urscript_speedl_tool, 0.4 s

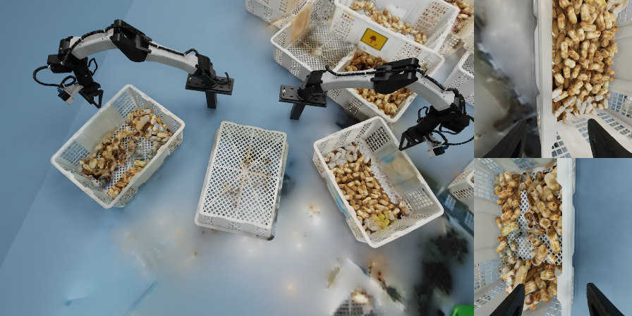R -585 1079 633, 7 85 -52, -74 39 54, 61. L 726 1096 452, -26 89 -38, -82 -41 -39, 62. Camera 1291, 2 94 34, 100 -2 0

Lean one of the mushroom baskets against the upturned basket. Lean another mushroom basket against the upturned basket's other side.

speedl(in_tool([-0.002, 0.019, 0.103, -0.02, 0.00, 0.02]), a=5) # right
rq_move(91) # right
speedl(in_tool([-0.004, -0.010, 0.102, 0.00, 0.00, -0.01]), a=5) # left
rq_move(91) # left
